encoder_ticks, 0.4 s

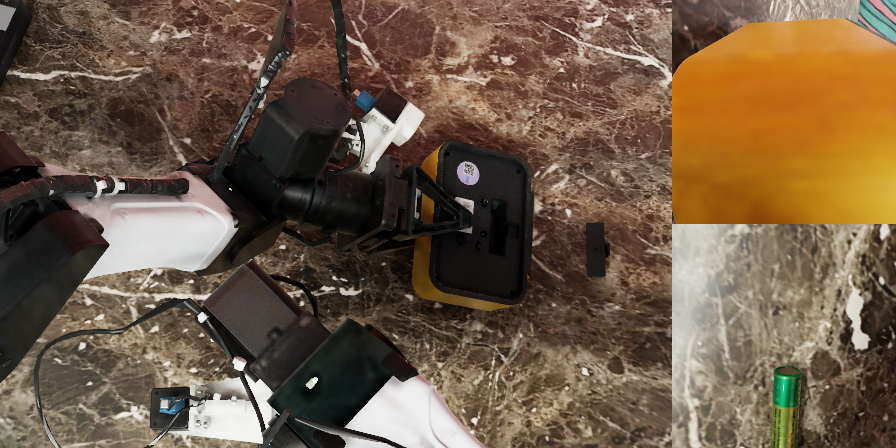R joints 60 109 77 -50 -8 -43, 162 36 54, -7 19 -98, 97 25 -2, 34. L joints -31 125 63 29 45 -65, 369 -56 46, 14 -92 -38, 6 -37 93, 40. Camera 124 -13 754, 30 8 -95, 25 -97 0
2728,3285,2920,1474,1953,1553,34,1700,3474,2768,2383,2556,1313,40

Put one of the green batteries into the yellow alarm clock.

2731,3309,2888,1538,1961,1577,34,1700,3475,2766,2376,2554,1307,24
